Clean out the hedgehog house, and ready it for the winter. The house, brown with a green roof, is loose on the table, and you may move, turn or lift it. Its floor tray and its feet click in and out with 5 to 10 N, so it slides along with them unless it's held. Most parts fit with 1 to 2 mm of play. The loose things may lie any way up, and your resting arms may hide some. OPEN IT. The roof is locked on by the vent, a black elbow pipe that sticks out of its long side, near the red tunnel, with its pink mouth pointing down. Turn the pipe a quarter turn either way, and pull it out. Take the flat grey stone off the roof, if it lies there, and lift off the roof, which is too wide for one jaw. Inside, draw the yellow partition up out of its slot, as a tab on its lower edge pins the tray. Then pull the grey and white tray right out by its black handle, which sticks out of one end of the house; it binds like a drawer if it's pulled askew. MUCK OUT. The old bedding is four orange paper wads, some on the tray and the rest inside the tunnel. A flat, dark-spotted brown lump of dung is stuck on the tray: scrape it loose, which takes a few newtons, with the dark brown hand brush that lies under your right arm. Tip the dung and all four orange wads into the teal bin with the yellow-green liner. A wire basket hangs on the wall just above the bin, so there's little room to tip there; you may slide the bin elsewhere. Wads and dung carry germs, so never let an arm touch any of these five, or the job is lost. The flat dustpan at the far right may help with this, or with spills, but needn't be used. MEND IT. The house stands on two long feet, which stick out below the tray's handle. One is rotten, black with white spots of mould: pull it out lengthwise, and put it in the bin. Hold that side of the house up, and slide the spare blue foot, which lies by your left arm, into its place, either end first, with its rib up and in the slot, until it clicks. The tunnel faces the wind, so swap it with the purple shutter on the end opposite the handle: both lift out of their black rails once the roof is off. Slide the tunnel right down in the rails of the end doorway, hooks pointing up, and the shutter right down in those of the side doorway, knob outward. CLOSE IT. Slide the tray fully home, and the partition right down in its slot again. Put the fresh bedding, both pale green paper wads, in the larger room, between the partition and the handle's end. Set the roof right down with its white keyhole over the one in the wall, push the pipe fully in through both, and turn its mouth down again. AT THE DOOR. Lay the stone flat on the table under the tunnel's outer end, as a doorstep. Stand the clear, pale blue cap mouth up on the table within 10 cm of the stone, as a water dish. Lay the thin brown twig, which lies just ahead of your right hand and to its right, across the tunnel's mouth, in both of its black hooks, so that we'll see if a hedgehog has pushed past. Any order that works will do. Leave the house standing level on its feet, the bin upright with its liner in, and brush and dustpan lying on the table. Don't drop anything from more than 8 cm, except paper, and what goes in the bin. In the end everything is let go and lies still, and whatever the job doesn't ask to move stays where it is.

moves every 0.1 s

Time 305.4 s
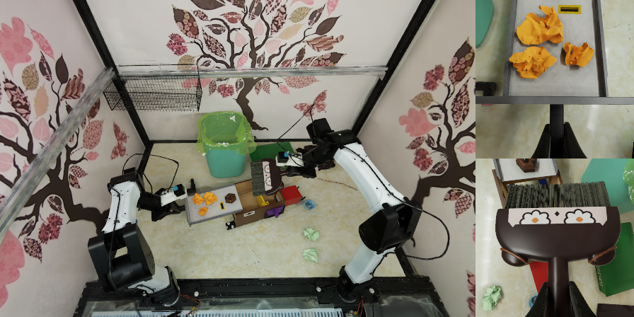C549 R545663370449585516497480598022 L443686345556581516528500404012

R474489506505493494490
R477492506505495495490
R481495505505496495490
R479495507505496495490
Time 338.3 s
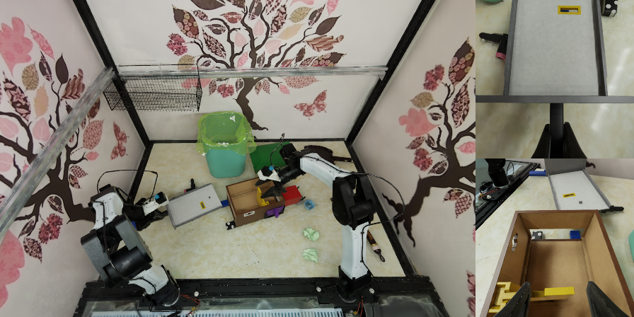C549 R520690366418550475470500596058 L423698344550582529543506410012

L518519487495514497490
L518516486494510496490
L518515485493508495490
L517514484492506495490
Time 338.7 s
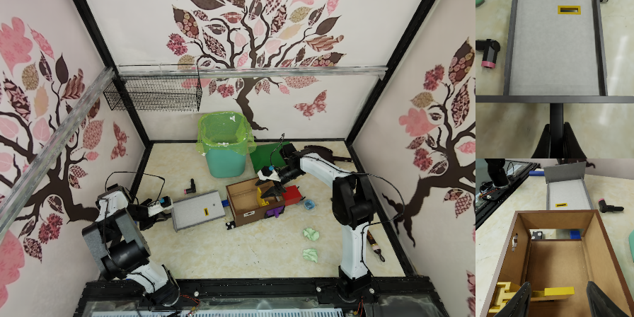C549 R520690366418550475470500596058 L425703345550583524531509405012

L516512484492504495490
L515508483492503494490
L516506484492502493490
L518505484491501493490
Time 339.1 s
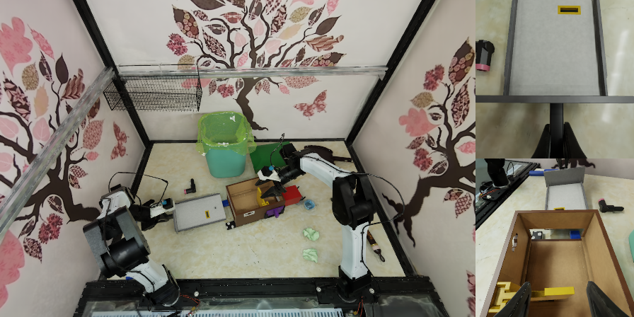C549 R520690366418551475470500596058 L426706346550583523527511404012

L521504484491500493490
L521503483490499493490
L517501483490498493490
L514499483490497493490
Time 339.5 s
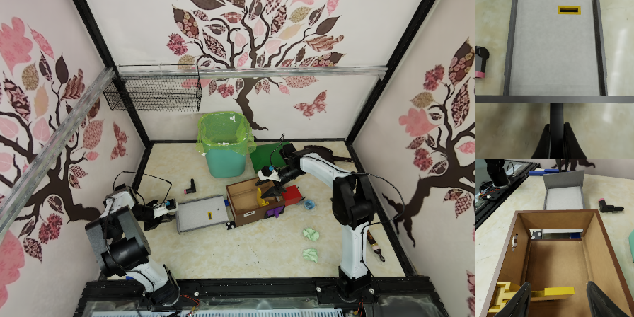C549 R520690366418551475470500596058 L428707346551583522525511404012

L512498483490497493490
L513498482490497493490
L513498482490497493490
L513498482491497493490
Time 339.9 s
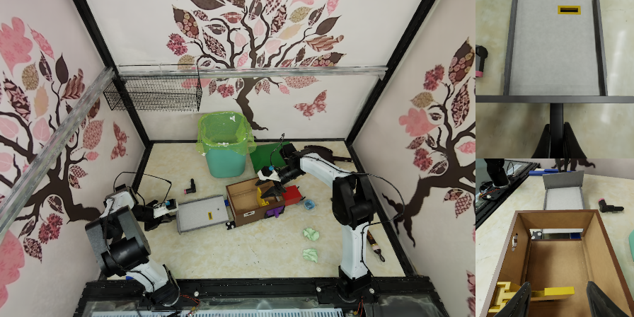C549 R520690366418551475470500596058 L429708345551583521526508404012

L511498484492498494490
L509497488494499495490
L506496493497500496490
L504496496
